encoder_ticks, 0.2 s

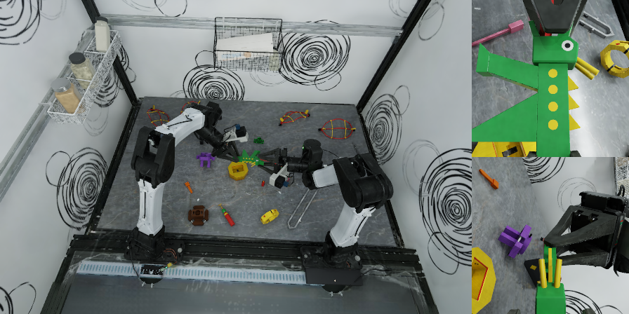R joints 15 103 34 52 -65 -91, 303 -58 147, 13 98 -12, 29 8 95, 42. L joints -22 120 96 -67 50 69, 319 35 141, -29 -71 -64, -95 14 27, 20. Camera -197 24 930, 55 1 -84, 4 -100 1
2219,3217,2433,2644,1305,1018,42,1794,3410,3137,1290,2618,2837,20

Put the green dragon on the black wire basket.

2223,3221,2433,2651,1317,1024,41,1794,3410,3137,1290,2618,2837,0
